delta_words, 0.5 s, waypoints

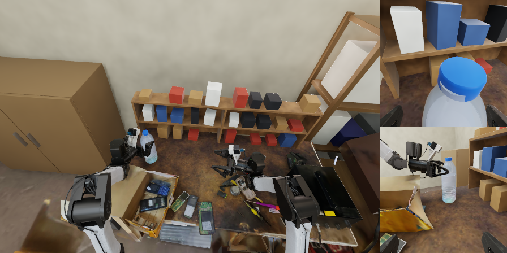R 143 718 483, -98 -4 22, 21 10 97, 94. L -218 722 598, 41 22 88, 91 -6 -41, 94. Camera 881, 2 72 70, 100 -3 0

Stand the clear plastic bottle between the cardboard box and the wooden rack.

R right 0 tipaway 0 open 1 L left 15 up 29 near 45 tipaway 0 open 1
